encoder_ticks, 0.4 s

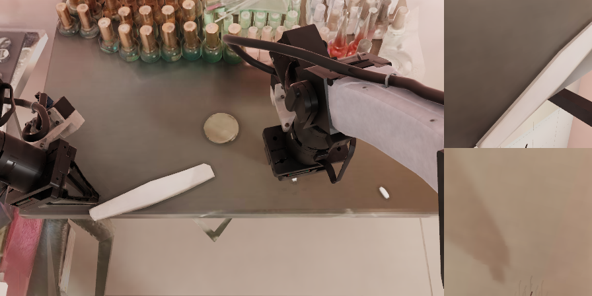R joints 20 107 68 -43 0 5, 338 -106 29, 14 5 -99, 26 -96 -2, 7. L joints 10 108 61 -56 40 17, 282 173 38, -5 -66 -75, -1 -75 66, 1. Camera 3 3 703, 47 -1 -88, 1 -100 2
2272,3266,2821,1561,2048,2103,7,2163,3276,2740,1409,2504,2239,1

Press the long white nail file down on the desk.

2372,3093,2697,1712,2077,2215,0,2159,3313,2711,1477,2528,2241,1
